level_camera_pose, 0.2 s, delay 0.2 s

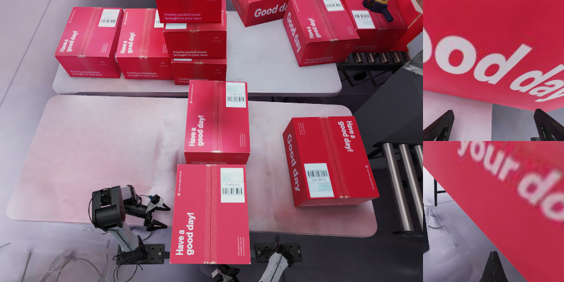R 42 1283 -16, -54 26 80, 70 -39 60, 0. L -200 1187 165, 92 33 -19, -1 -49 -87, 94. Camera 1248, 1 91 42, 100 -1 0
R511821246446526580570461560000 L450797291592533481499451413094

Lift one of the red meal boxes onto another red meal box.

R509819245445527579571464561000 L450797289592533477497446416095
